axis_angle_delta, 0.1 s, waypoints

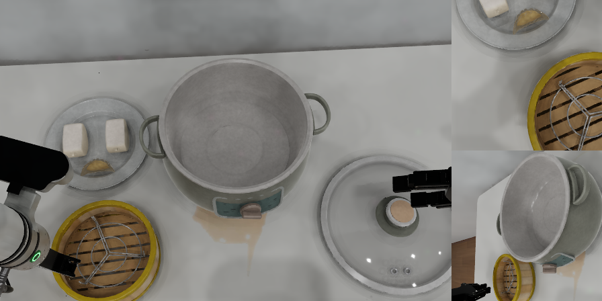R 297 -221 240, 23 78 -59, -7 -59 -81, 62. L 295 258 105, 10 2 -100, -38 -92 -6, 20. Camera 112 37 796, 44 -5 -90, -12 -99 0

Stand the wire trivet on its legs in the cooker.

right position: 0.0 0.0 -0.1; rotation: 0.68 -0.69 -0.26 0.2; gripper: 6.2
left position: -0.6 -1.5 0.6; rotation: 0.25 0.71 -0.66 14.2; gripper: 2.0
